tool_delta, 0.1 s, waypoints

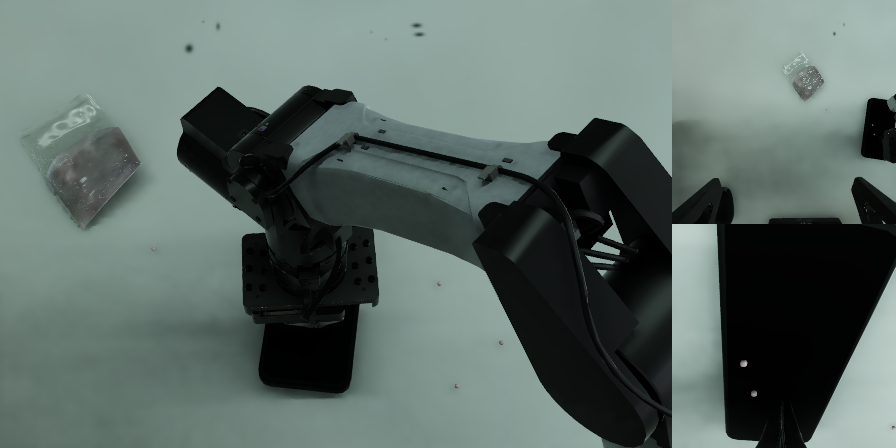R -18 794 334, 2 100 -4, 100 -2 6, 2. L -276 516 336, -4 89 45, 100 2 5, 95. Camera 823, 0 88 47, 100 0 0

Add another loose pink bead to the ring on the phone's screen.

R503497490502503500498 L500500500
